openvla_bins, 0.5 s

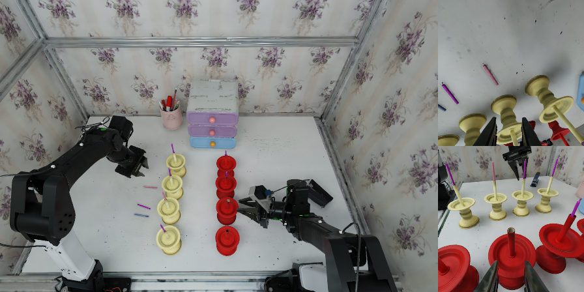R 74 195 812, -94 -4 34, 26 -74 62, 29. L -273 88 898, 26 45 85, 41 -85 33, 27. Camera 861, 1 -63 -77

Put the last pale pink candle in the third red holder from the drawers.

128 127 129 127 129 127 80 121 141 148 101 118 101 77
